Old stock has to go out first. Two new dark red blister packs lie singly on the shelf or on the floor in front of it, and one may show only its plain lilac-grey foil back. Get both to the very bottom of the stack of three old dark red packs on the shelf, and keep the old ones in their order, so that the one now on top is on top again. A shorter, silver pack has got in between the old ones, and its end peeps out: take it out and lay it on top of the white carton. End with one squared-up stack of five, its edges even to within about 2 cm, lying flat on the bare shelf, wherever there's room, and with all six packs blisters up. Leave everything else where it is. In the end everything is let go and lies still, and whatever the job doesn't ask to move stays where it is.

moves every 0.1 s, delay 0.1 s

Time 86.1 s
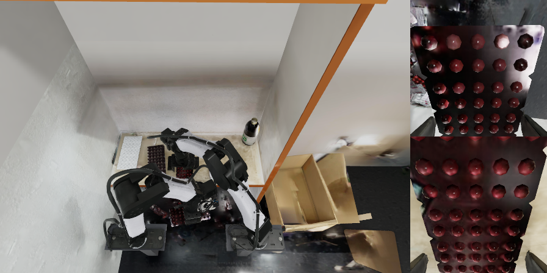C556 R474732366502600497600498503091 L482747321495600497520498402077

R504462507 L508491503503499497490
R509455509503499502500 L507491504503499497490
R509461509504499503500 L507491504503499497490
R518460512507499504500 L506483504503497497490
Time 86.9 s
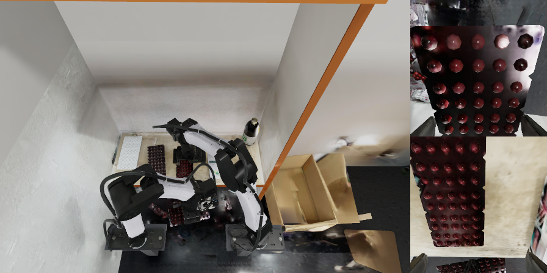C556 R486717368502600501600498503091 L481741321494600496523498403077

R544476507506496501500 L504461509504491495490
R546475507507496502500 L505460511504490495490
R546474507508496502500 L504460511504490496490
R545474506508496501500 L503462510504490496490
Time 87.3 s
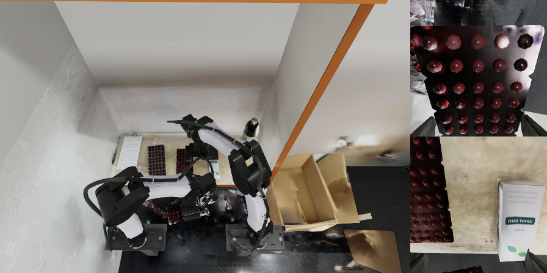C556 R499713370501600505600499503091 L480730322494600496530498405077

R545475506507496501500 L503467514504488495490
R546477505507496501500 L502471517504486496490
R545478504507496501500 L501475518503486496490
R545478504507495501500 L501480522504484496490
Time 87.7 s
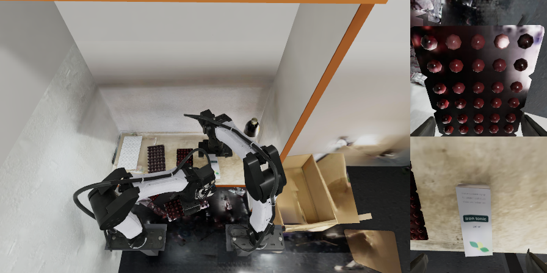C556 R511709372500600509600499503091 L479724326495600496539498408077

R544477504507495500500 L500484525504482497490
R542479503507495500500 L499487525503482497490
R540480502507495500500 L498490529502479498490
R540481501506495501500 L496493533501476500490
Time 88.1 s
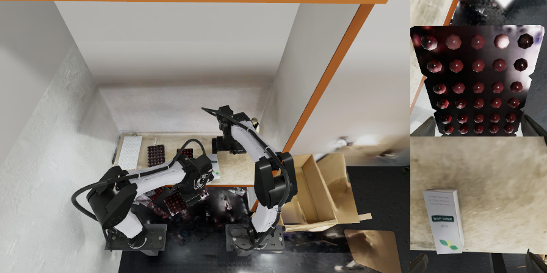C556 R526704374500599515600499503091 L479721335498600498558499418077

R527484500505495501500 L496494535501474500490
R514488498504495501500 L496494536502473500490
R504491496502495501500 L496493536502473500490
R502492495502497502500 L495493536501472500490
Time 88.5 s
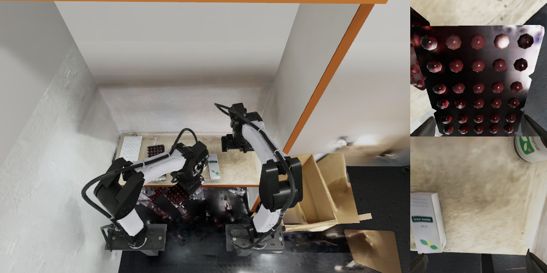C556 R531703375501599517600498506091 L477721347498600497577500436077

R501492496502497502500 L494493537501472500490
R501492496502498502500 L494493537501472500490
R501492496502498502500 L495493536502472500490
R501492496502498502500 L496494536502471500490
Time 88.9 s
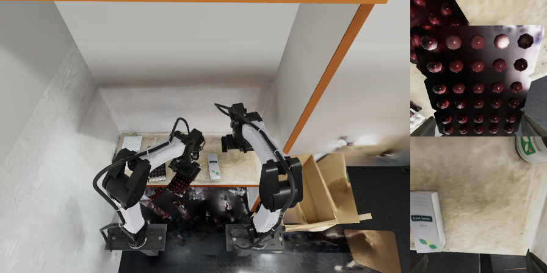C556 R531703375501599517600498506091 L475721358499600497590500457077

R501492496502498502500 L495494536501471500490
R502492496502498502500 L494494536501471500490
R502492496502498502500 L494496535501472500490
R501492496502499502500 L495497532501474500490
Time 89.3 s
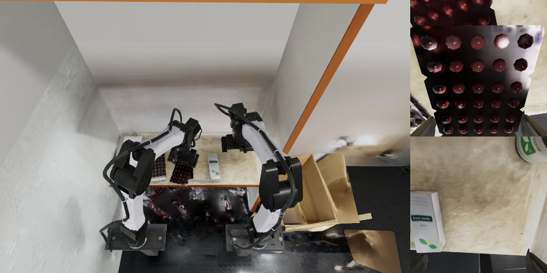C556 R531703375501599517600498507091 L474721371499600497599500486077

R501492496502499502500 L497497521501481501490
R501492496502499502500 L498504513501486501490
R502492496502499502500 L499508509501490501490
R502492496502499502500 L498511508501492501490
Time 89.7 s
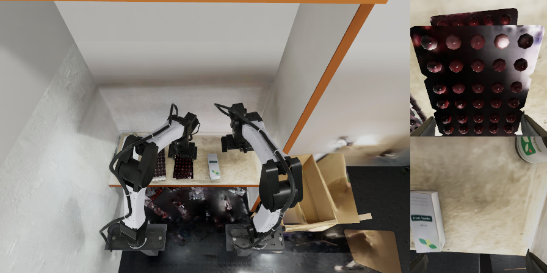C556 R531703375501599517600498507091 L473723374499600496600501497077

R501492496502499502500 L498509507501493501490
R501492496502499502500 L497508504501495501490
R501492496502499502500 L497508502501496501490
R502492496502499502500 L496509499500497501490
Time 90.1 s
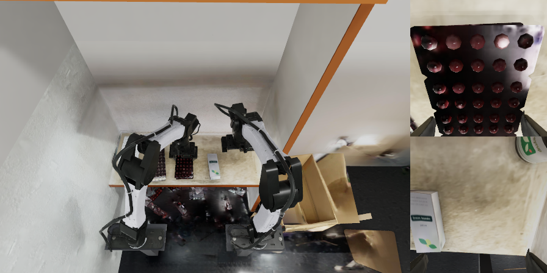C556 R531702375501599517600498507091 L474725377501600499600499501077

R502492496502499502500 L495511496499497502490
R501493496 L494513494498497502490
R501494496 L494513494498497502490
R501495496 L494510494498497502490
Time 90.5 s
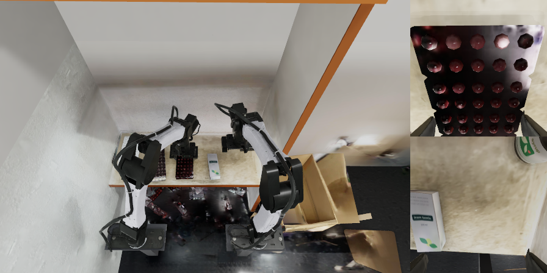C556 R531702375501598518600498507091 L474728377501600499600499501077

R501495496 L494507495498497502490
R501495496 L495505495498497502490
R501495496 L495504496498497502490
R501495496 L495504496499497502490
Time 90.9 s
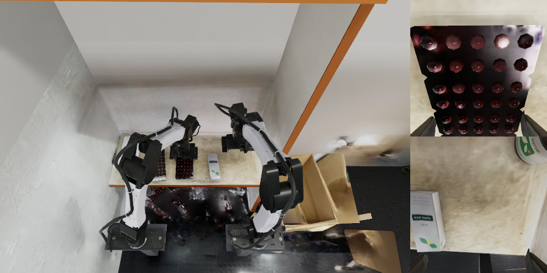C556 R531701374500598518600499507091 L474729377500600499600500501077

R501495497 L495503496499498502490
R502497498 L495503496499498502490
L495503496499498502490
L495503496499498502490
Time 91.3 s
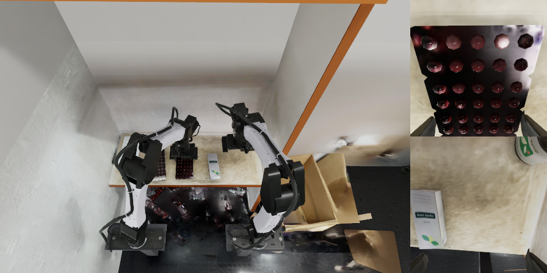C556 R531700374499598519600500508091 L474729377500600498600500501077

L495503496499498502490
L495503496499498502490
L496502497
L497501498
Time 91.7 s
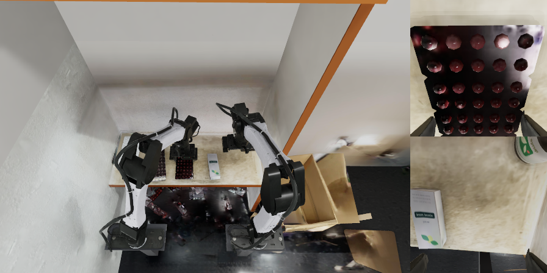C556 R532700374499598519600500508091 L473729376500600498600500502077

L498501499
L498501499
L498501499
L498500499
L498500499
L498500499
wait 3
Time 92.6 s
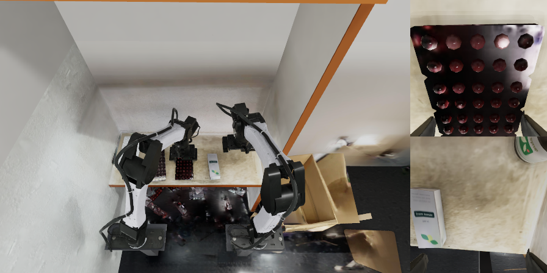C556 R532700374499598519600500508091 L473730376500600497600501503077

hold
L499500502
L498501503
L498501504
L499502505
L500502505500500500516
L500501505500500500516
L501499505501500500511
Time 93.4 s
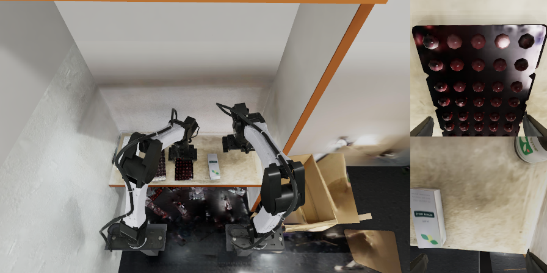C556 R532700374499598519600500508091 L472731376499600496600501504091

L502498505
L502498505
L502498505
L502487505
L502476505
L497464508
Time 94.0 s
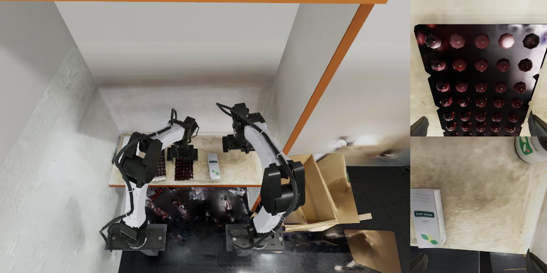C556 R532700374499598519600500508091 L471730374498600493600502504091

L493455512505499498500
L480458513507498497500
L470462514508498497500
L470468512507499497500
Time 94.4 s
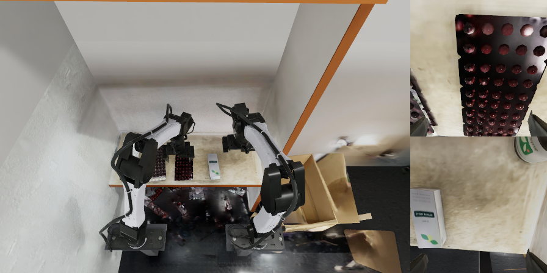C556 R532700374499598519600500508091 L465722376498600493600502510091

L467477506505500498500
L465482503504501499500
L464485500503501499500
L474486500504502499500
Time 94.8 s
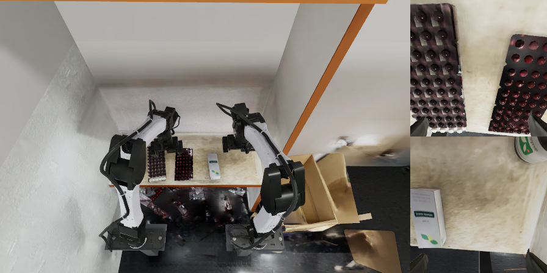C556 R532700374499598519600500508091 L452719378500600494599501515091

L480489499504503500500
L483491499503503500500
L482492501503502500500
L483492503504502500500
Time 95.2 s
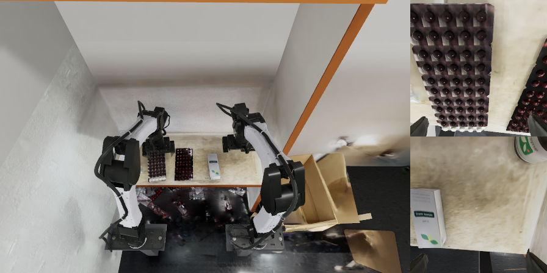C556 R532700374499598519600500508091 L445719376500600493599501517091

L487492503504502500500
L493490502505503500500
L496492503505503500500
L497494503505503500500
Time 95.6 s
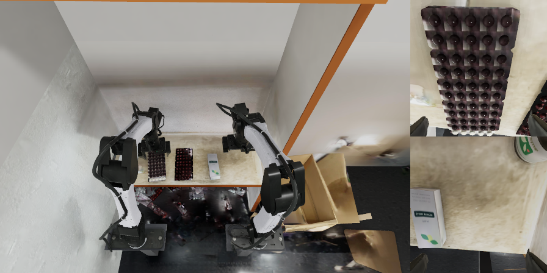C556 R532700374499598519600500508091 L442720376500600493598501517091

L496496503504503500500
L495497502504503500500
L496497502504502500500
L498494501503502500500
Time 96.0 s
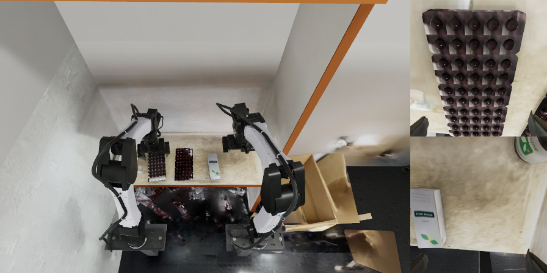C556 R532700374499598519600500508091 L441722377500600494598501517091

L499492502503503500500
L500491503503503500500
L500491503503503500500
L500491503504502500500
L500491503504502500500
L499491503503502500500
L499490503503502500500
L500490503504502500500
L500490503504502500500
L500490503503502500500
L500490503503502500500
L500490503504502500500
L499495504504502500500
L499500503503502500500
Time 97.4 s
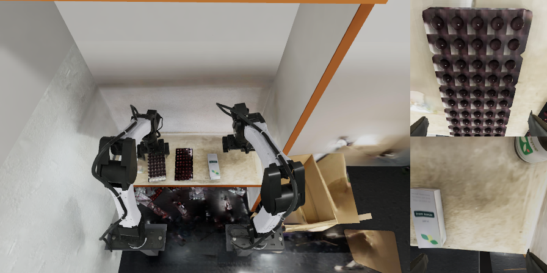C556 R532700374499598519600500508091 L441723377500600494598501517091

L498506502503502500500
L498510501502503500500
L498508500501503500500
L499508500
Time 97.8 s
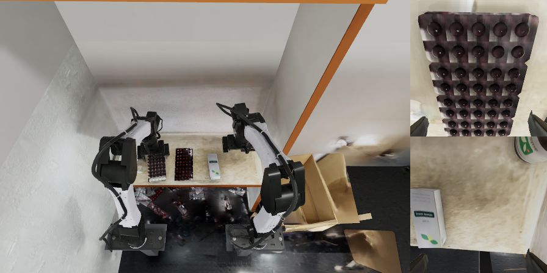C556 R532700374499598519600500508091 L440726377501600497598500517091

L500509501
L500510500
L500511499
L500508499
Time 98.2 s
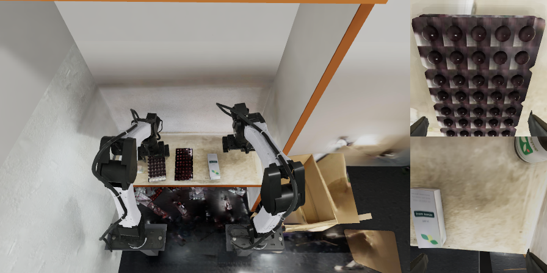C556 R532700374499598519600500508091 L440728377501600498599500517091

L500508499
L500508500
L500510500
L500508499
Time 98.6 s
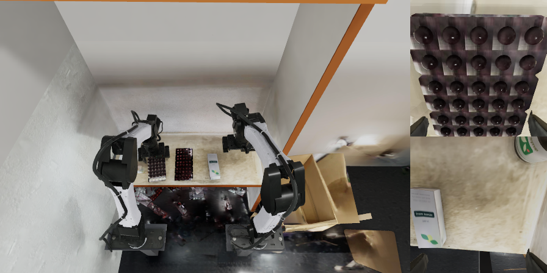C556 R532700374499598519600500508091 L440731377501600498599500517091

L500505499
L500503500
L500502500
L500502500
L500502500
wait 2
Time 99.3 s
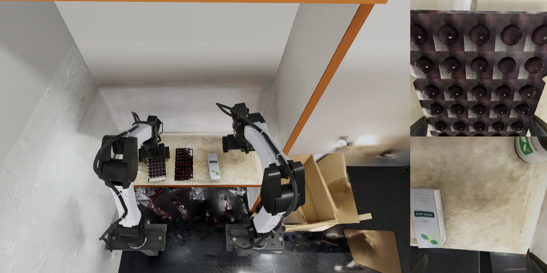C556 R532700374499598519600500508091 L440731377501600497599500517091

hold
hold
hold
hold
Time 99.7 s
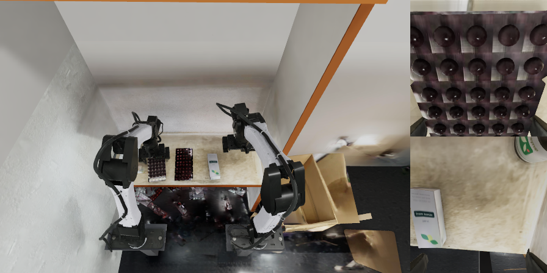C556 R532700374499598519600500508091 L440732377501600497599500515091

hold
L500500500500500500492
L500500500500500500492
L500500500500500500484
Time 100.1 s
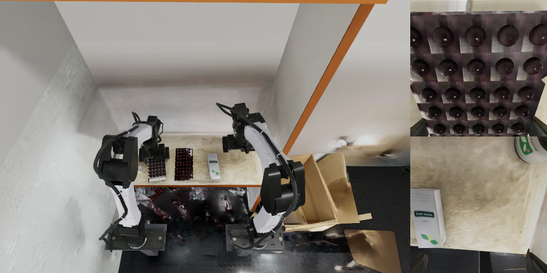C556 R532700374499598519600500508091 L440732377501600497599500515082

L500500500500499500484
L500500500500499500484
L500500500500499500484
L500500500500499500492
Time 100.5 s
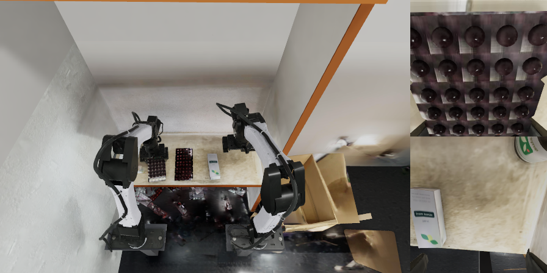C556 R532700374499598519600500508091 L440732377501600497599500515079

L500500500500499500492
L500491500500499500492
L500481500
L502468502
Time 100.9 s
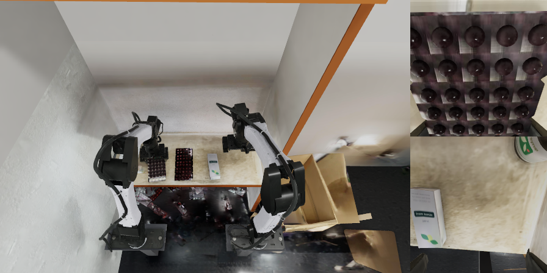C556 R532700374499598519600500508091 L440731376500600495599500515079

L505457506503500500490
L518455514507502500490
L531457517510503500490
L542465514510504499490
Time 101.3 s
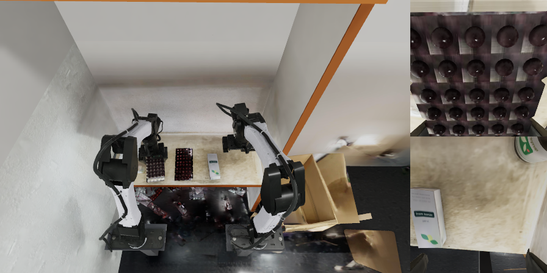C556 R532700374499598519600500508091 L444725374499600490599502512079

L549472511509504499490
L542476509508502498490
L543479509507501498490
L544481508506501498490
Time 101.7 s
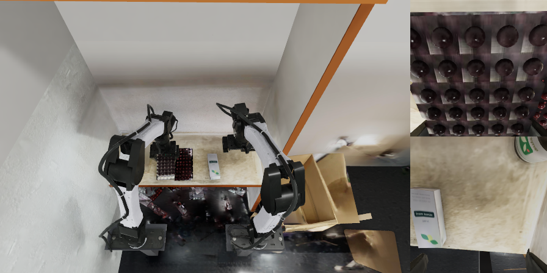C556 R532700374499598519600500508091 L457722375499600494600502507079

L543483507505502498490
L539493506504502499490
L533499504
L529500505502500499490
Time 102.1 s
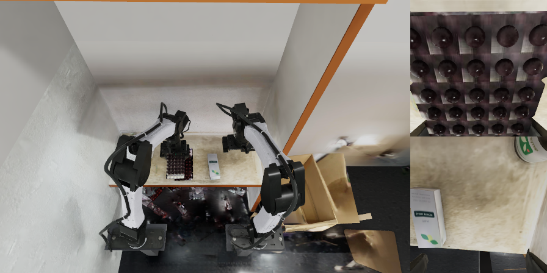C556 R532700374499598519600500508091 L466722374498600494600502504079

L522501507503500498490
L516501509505500498490
L513501508504500498490
L510502503
